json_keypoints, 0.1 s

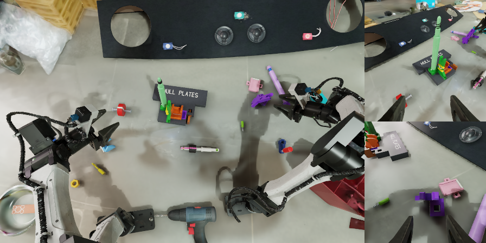R 344 -401 102, 59 65 -49, 74 -67 0, 43. L 323 211 224, 58 -74 -34, -79 -62 0, 59. Camera 87 17 829, 30 -5 -95, -15 -99 0
{"right": {"points": [273.1, -478.1, 160.1, 320.2, -379.2, 101.7, 367.1, -421.8, 101.7]}, "left": {"points": [253.1, 299.4, 265.3, 292.0, 186.3, 224.4, 354.1, 235.2, 224.5]}}

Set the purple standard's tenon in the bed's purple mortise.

{"right": {"points": [280.3, -474.1, 158.3, 327.0, -375.3, 99.3, 374.2, -418.5, 99.0]}, "left": {"points": [253.1, 299.3, 265.3, 291.9, 186.2, 224.3, 354.3, 235.4, 224.6]}}
